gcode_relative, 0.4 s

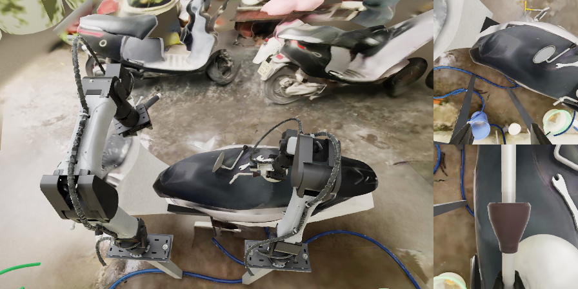R 312 -228 967, 5 25 -97, 100 -1 5, 8. L 308 232 1241, 27 -10 -96, 40 -89 21, 51. Camera -143 -36 1834, 57 3 -82, 6 -100 0

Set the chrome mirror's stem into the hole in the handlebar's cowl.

T1 G91 G1 X-6.4 Y41.5 Z12.5 A-2.3 B-8.9 C2.1 S0.0
T2 G91 G1 X5.6 Y-12.8 Z-21.4 A-1.9 B5.0 C7.8 S49.9
